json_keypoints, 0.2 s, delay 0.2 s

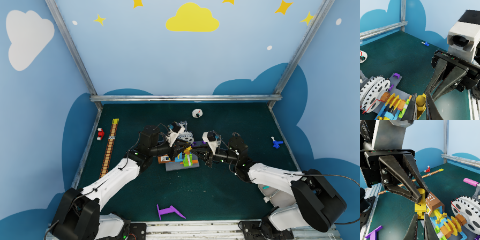R 281 0 210, 30 94 -14, 92 -33 -21, 10. L 296 32 235, 35 -88 -33, -87 -43 23, 12. Camera -112 78 906, 63 -3 -78, -2 -100 2
{"right": {"points": [245.0, -113.5, 226.0, 267.6, 4.5, 212.7, 295.2, -5.2, 206.6]}, "left": {"points": [253.8, 137.6, 274.3, 282.1, 25.4, 238.6, 309.9, 39.3, 231.4]}}

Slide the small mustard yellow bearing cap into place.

{"right": {"points": [237.0, -133.5, 226.4, 251.4, -13.5, 212.8, 288.6, -25.6, 204.0]}, "left": {"points": [254.4, 137.3, 273.1, 287.6, 27.8, 235.7, 305.0, 36.4, 231.1]}}
